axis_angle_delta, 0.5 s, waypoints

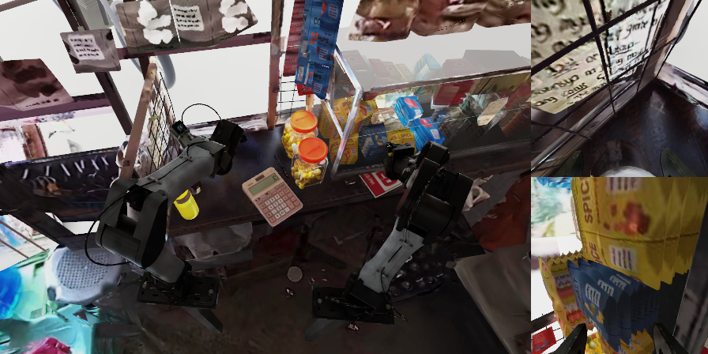R 461 -354 70, 82 25 -51, -50 -13 -86, 55. L 332 248 156, 45 65 -61, 81 -58 -2, 63. Camera -168 -7 919, 51 3 -86, 8 -100 1

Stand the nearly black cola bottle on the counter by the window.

right position: 0.0 0.1 0.1; rotation: 0.40 -0.73 0.56 0.4; gripper: 5.5
left position: 0.0 0.0 0.0; rotation: 0.01 -0.49 0.87 0.5; gripper: 0.0
